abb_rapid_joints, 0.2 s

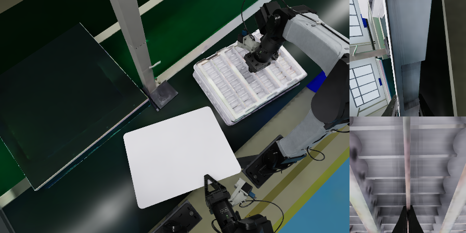R joints -30 107 83 -67 0 -21, 314 -344 92, -2 1 -100, -3 -100 -1, 4. L joints -120 88 33 -54 -59 -21, 77 25 73, 86 -17 -49, -47 11 -87, 27. Camera 169 97 733, 22 -14 -96, -54 -84 0
T_ROB_R: MoveAbsJ [-30.0,107.0,82.6,-66.9,-0.3,-20.8], vmax, fine, tool0;
T_ROB_R: g_MoveTo 4.0;
T_ROB_L: MoveAbsJ [-120.2,88.1,32.7,-53.6,-58.9,-20.9], vmax, fine, tool0;
T_ROB_L: g_MoveTo 27.3;

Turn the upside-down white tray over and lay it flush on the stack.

T_ROB_R: MoveAbsJ [-30.7,107.3,81.2,-65.1,-0.2,-21.5], vmax, fine, tool0;
T_ROB_R: g_MoveTo 0.0;
T_ROB_L: MoveAbsJ [-116.8,80.3,37.5,-59.6,-59.1,-13.7], vmax, fine, tool0;
T_ROB_L: g_MoveTo 0.0;
